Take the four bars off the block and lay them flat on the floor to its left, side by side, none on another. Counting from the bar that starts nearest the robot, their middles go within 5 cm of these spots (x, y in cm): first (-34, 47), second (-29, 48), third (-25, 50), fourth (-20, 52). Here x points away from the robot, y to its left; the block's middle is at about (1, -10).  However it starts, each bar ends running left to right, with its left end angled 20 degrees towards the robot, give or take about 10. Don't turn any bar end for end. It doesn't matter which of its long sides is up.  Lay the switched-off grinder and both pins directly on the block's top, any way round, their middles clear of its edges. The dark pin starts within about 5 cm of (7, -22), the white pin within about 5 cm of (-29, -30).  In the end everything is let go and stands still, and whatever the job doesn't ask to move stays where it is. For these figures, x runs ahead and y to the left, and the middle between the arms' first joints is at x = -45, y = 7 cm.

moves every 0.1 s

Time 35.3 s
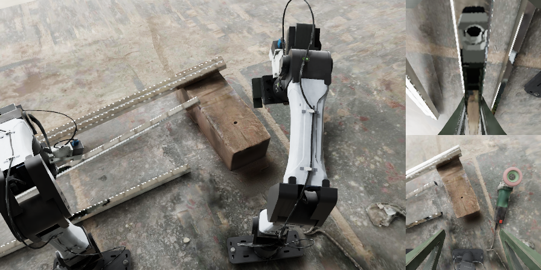C554 R545660396493587548599501512092 L395712365499600502552502414022

L472519469493506503490
L474519468493506503490
L476520466494505502490
L478520464494505502490
L482522464494504502490
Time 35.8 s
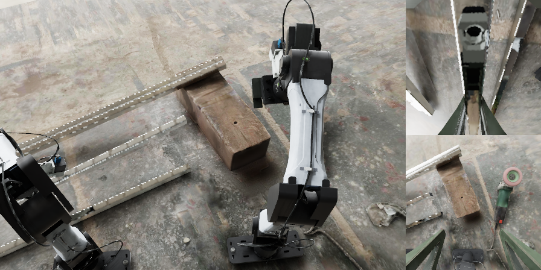C554 R545660396493587548599501512092 L383716355496600501550503413022

L484524466494504502490
L489528472494504501490
L494532476494503500490
L500526482493503499490
L504527485493502497490
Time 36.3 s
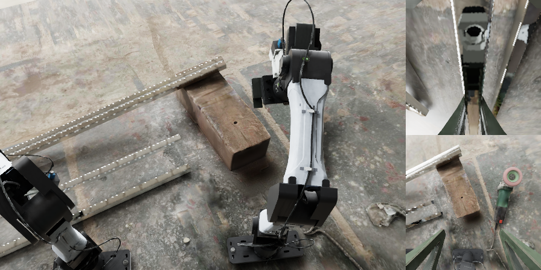C554 R545660396493587548599501512092 L378723349492600502547505412022

L505529488494501497490
L505532488494500497490
L507527486493499496490
L507524486493499496490
L506523487494499497490
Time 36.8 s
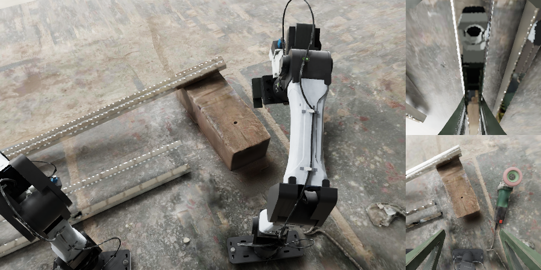C554 R545660396493587548599501512092 L378728350492600502546505411022

L506524488494499497490
L507523487493499496490
L507523487493499496490
L507523487493499496490
L507522487493499496490
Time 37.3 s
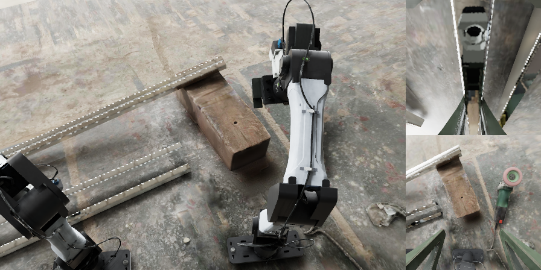C554 R545660396493587548599501512092 L378731350492600502546505411022

L508520487493499496490
L507518487494499497490
L507516487494499497490
L507515487494499497490
L507515487494499497490
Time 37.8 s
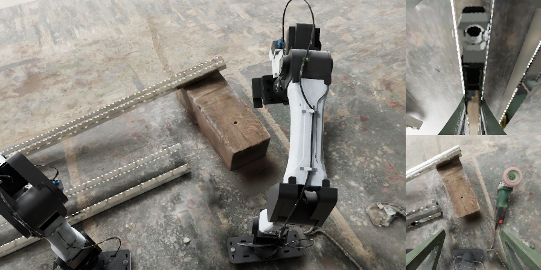C554 R545660396493587548599501512092 L378732350492600501546505411022

L507515487494499497490
L507515487494499497490
L507515487494499497490
L507515487494499497490
L506512488494499497490
L503507492496499499490
L501503497
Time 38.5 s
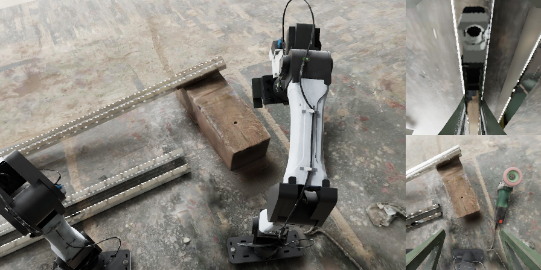C554 R545660396493587548599501512092 L379735347495600497546500411022

L501502498
L501502498
L501502498
L501501498
L501501499
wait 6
R502501501 L500501499500500499519
R504502503 L500501499500500499519
R509506507500501500500 L500500500500500500516
R513510510500502500500 L500498500
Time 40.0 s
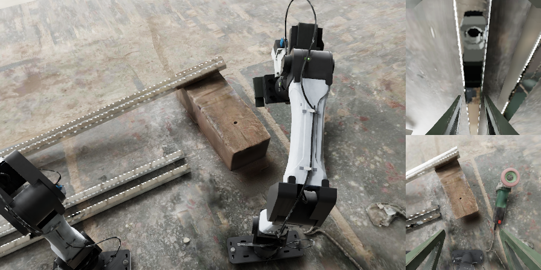C554 R547660397495587550599500510092 L379735346494600496546499411040

R518517514498502500500 L496486502503500504500
R522522517497502501500 L492474504505500507500
R527526522497502501500 L489452506507500509500
R530529523497502501500 L488435507507500510500
R532530524497502501500 L497434525507500507500
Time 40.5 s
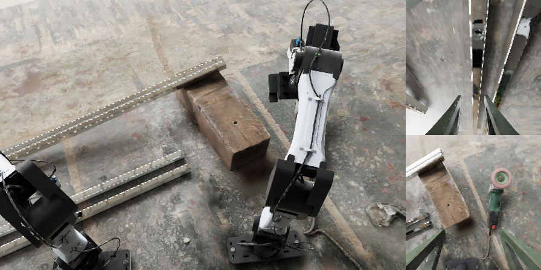C554 R559668406499587549600500503092 L378720348487599501546507411040

R533531525497502501500 L509440541506500503500
R533531525497502501500 L523462560505500497500
R534532525497502501500 L530479570505498494500
R534532524497502501500 L535493573504496491500
R534532525497503501500 L539495574504495490500
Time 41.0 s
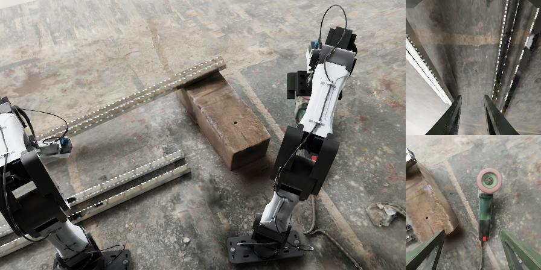C554 R574679418502588547600500496092 L387707373489599506540510409040

R533532525498503501500 L540493576505495490500
R532531525499503501500 L541492576505495489500
R528533522 L542493575504495489500
R524536519501502500500 L543493575504496488500
R515538512 L543495575503496488500
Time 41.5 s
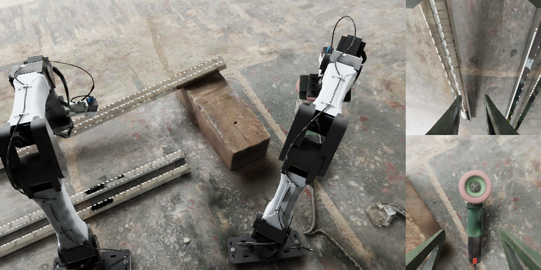C554 R587691427506588547600498491092 L401704401497599510541510409040

R507544503497500502500 L543497574503497488500
R502542499496500503500 L538509563503497489500
R500537497497500503500 L533519551502498490500
R500527497498500502500 L522523528500498492500
R499521496 L515523514500498494500
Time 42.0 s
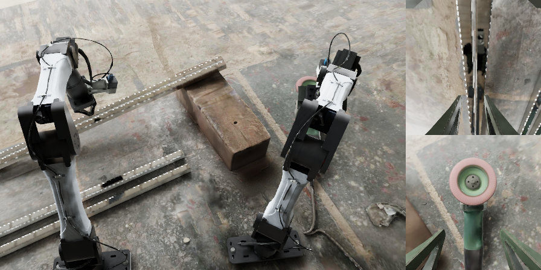C554 R589704429506588547599499490092 L413708426506599513543509410040

R499514497 L510514506500499495500
R499512497498499502500 L509510500498500496500
R500509497 L509507499498500496500
R500509497 L509507499498500496500
R499509498 L509507499498500496500
R499509498 L509507499498500496500
R499509498 L509507499498501496500
R499509498 L509507499498501496500
R498509498 L509507499498501496500
R499509498 L509507499498501496500
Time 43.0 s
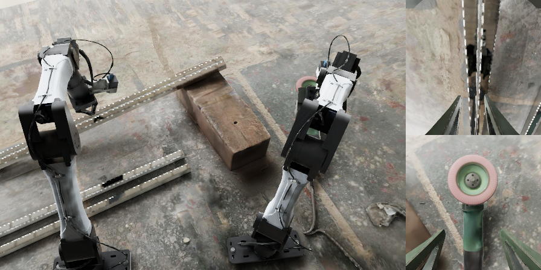C554 R589706428506588546600499490092 L413709427506599514544510411040

R499508498 L509507499498501496500
R499507498 L508507499498501497500
R499507498 L506507499
R499507498 L503505498
R499506498 L501504498
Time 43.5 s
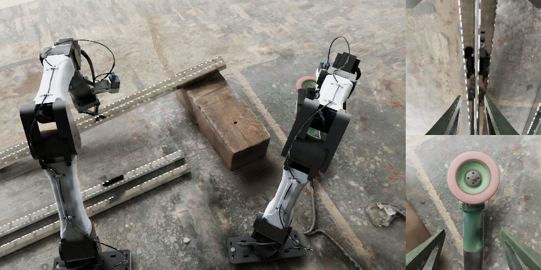C554 R589707428504589546600500491092 L415710427509599514544509410040

R499504499 L501504498
L501504498
L501504498
L501503498
L500503499
L500503499
L500503499
L500503499
L500503499
L500503499
L500503499
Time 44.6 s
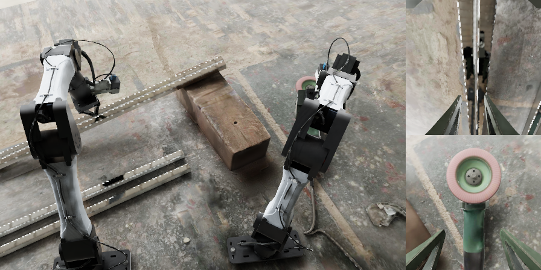C554 R589708428504589545600500491092 L415711427509599513544508410040

hold
hold
hold
R500505500 L500501499500499500540
R500510500 L500501499500499500540
R500520499 L500501500500499500521
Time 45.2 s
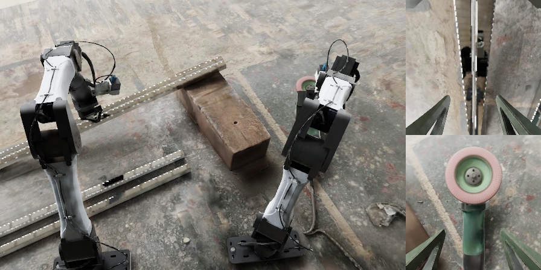C554 R589709428504589546600500491092 L415712426509599512544507410079

R500528499 L500502501
R499533498 L501510501499500500500
R499535497 L502517501497500500500
R499533497 L503523502496500500500
R499533497 L503526502495500499500
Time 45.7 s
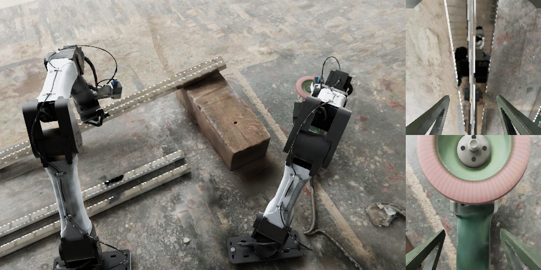C554 R589722428504588546600500491092 L415716426510599508544503410082

R500526498 L503522501496500500500
R500521497 L502517502497500500500
R500511499 L501508503
R500504499 L500503504
L500499504
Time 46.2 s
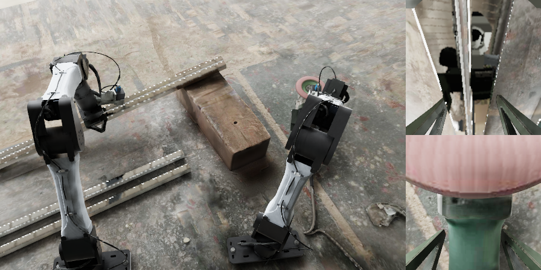C554 R589730428504589545600500491092 L416724425511599502544497410082

L500497504
L500497504
L500497504
L499497504
L500497504
L500497504
L500497504
L499498504
L499497504
L499497504
R500500500500500500460 L499497504502500501460
R500500500500500500460 L499497504502500501460
R500500500500500500460 L499497504502500501460
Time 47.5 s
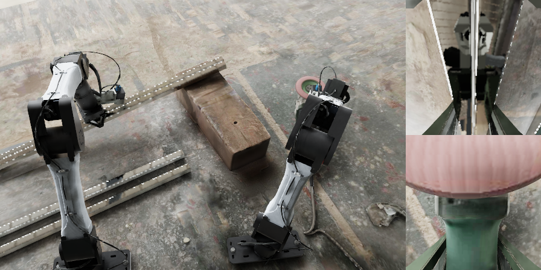C554 R589730428505589545600500490065 L416724426511599503544498410044

R498500500500500501460 L500497501501500500460
R498500500500500501460 L500497501501500500460
R498500500500500501460 L500497501501500500460
L500498501
L500498501
L500498501
L500498501
L500497501
L500497501
L500498501
L500498501
L500498501
L500498501
L500498501
L500498500
L500498500
R501493503502500499490 L500491500
R502487506504500498490 L500484500502500501490
R507467513509500495490 L500465502505499502490
R511448521514500492490 L499447503507499503490
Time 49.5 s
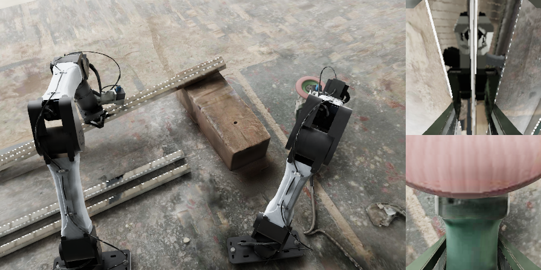C554 R589730428504589545600500490065 L417723424511599500544495411044

R513424524517500491490 L495430501510499504490
R515399527519500490490 L489416506516499506490
R515376528519500490490 L479423493517500505490
R518355533523500487490 L470430477516500505490
R518338540528499485490 L462441462513500505490
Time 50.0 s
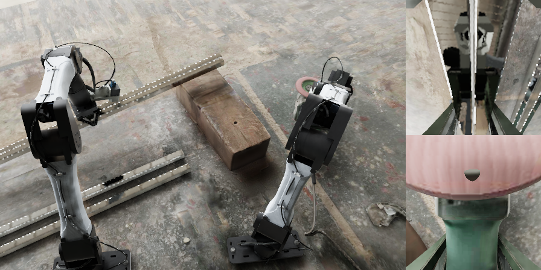C554 R587722424498594534599505490065 L413712417509600499546495411044

R516328542532499483490 L457451456511500506490
R494337537532495484490 L457461456509501506490
R470353530531492486490 L460466456508503507490
R444379524528488488490 L462469456508504507490
R430398521527486491490 L462470456509505507490
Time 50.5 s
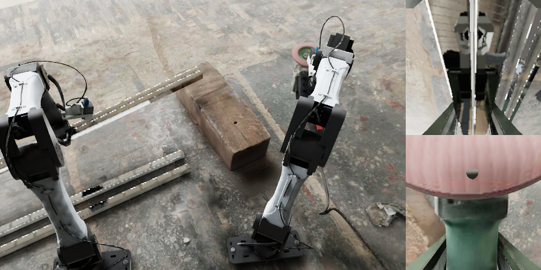C554 R578696432499591541600501500065 L398711397508600496550493413044

R427408519527486493490 L461473457508505508490
R429415513527487495490 L461478456507505508490
R431420510526489496490 L462484457506505508490
R431423510525489497490 L462488456505505508490
R431424511525490498490 L463491457505505509490
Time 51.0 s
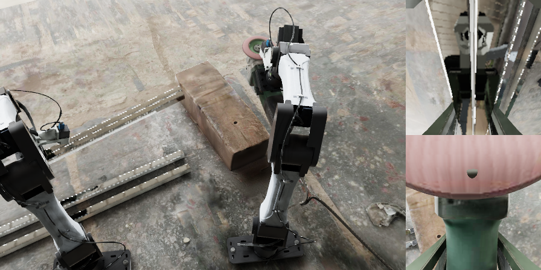C554 R549693435489590543598501522065 L385714379508600495550492414044

R431423511526490500490 L463493458505506509490
R431422511526490501490 L466497462504506509490
R432422512526490502490 L469501466503506509490
R438429514526492503490 L477504477503506509490
R444434518526493504490 L483505486503506508490
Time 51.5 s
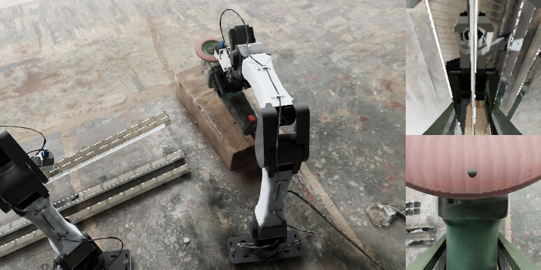C554 R515692435478588542590501544065 L374725363505600495550493414044

R465446520525497504490 L488506494504505507490
R483460518521501504490 L490507498504504507490
R497471516518503503490 L491506499503503506490
R504473513516504502490 L492504499502502505490
R503466515516504502490 L491502499502501504490
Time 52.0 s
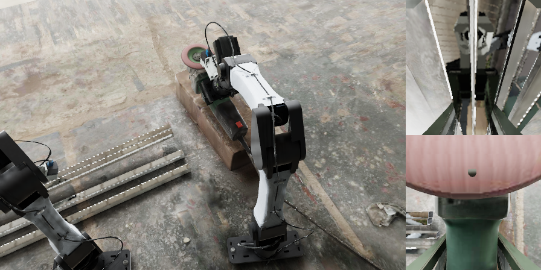C554 R508700434475587543588502547065 L374732362503600497547496412044

R502458518517503502490 L491502499501501504490
R501454520517503502490 L491502499501501503490
R500455520516503502490 L491501500501501504490
R501459519515503501490 L492501501502501503490
R501462519515502501490 L493502500502501502490
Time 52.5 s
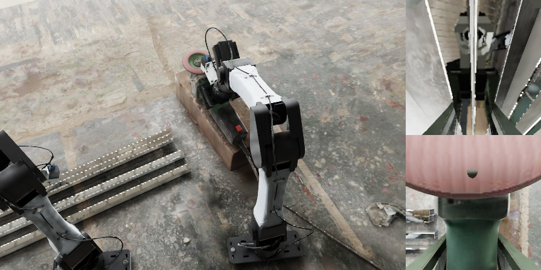C554 R509705433477589539589503546065 L373736362501600497547497412044

R501464518514502501490 L494499500
R501464518514502501490 L495499500
R501475516510502500490 L495499500
R502487512507502499490 L495499500
R503496510504502498490 L495499500
R504504508501502497490 L495499500
R504504508502502497490 L495499500
R503504508502502497490 L495499500
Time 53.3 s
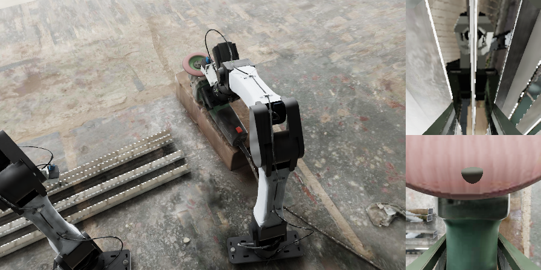C554 R509706433477589538589503546065 L373736362501600497547497412044

R504504508502502497490 L496499500
R504504508502502497490 L497499500
R504504508502502497490 L498499499
R504504508502502497490
R504504508502502497490
R504504508502502497490
R504504508502502497490
R505504508502502497490
R505504508501502497490
R504504508501502497490
R504504508502502497490
